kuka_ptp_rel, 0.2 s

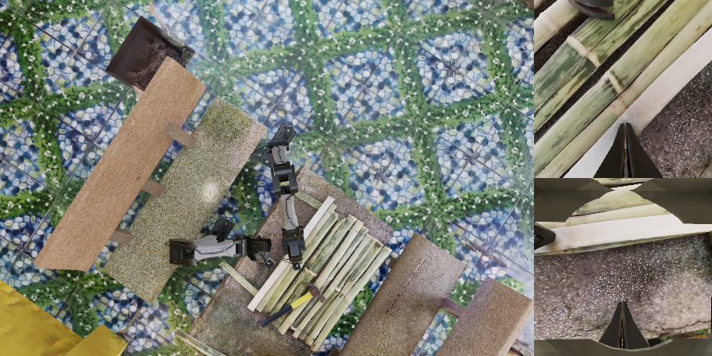R joints 33 62 27 -32 22 39, 215 -184 42, 50 -10 -86, -18 -98 1, 1. L joints -48 116 81 -26 1 0, 329 -100 46, 32 -36 -88, -74 -67 0, 3. Camera 73 126 2012, -2 -1 -100, 83 55 -2

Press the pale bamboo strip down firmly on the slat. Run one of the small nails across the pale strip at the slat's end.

R: PTP_REL {A1 -3.74, A2 -1.91, A3 5.15, A4 -7.94, A5 -2.05, A6 -1.97}
R: GRIP(0.0)
L: PTP_REL {A1 0.09, A2 0.01, A3 -0.06, A4 0.16, A5 0.18, A6 0.02}
L: GRIP(2.9)
